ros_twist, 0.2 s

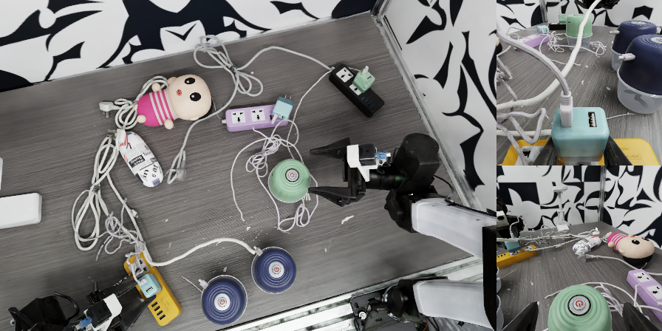R 296 -189 151, 34 94 -5, 94 -34 -2, 74. L 167 204 66, 37 -90 -23, -93 -37 0, 40. Camera 147 -4 772, 30 -9 -95, -26 -96 1

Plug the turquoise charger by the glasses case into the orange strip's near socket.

right_twist: {linear: {x: 0.000, y: 0.000, z: 0.000}, angular: {x: 0.00, y: 0.00, z: 0.00}}
right_gripper: {position: 0.076}
left_twist: {linear: {x: -0.004, y: -0.001, z: -0.021}, angular: {x: -0.12, y: 0.08, z: 0.00}}
left_gripper: {position: 0.000}
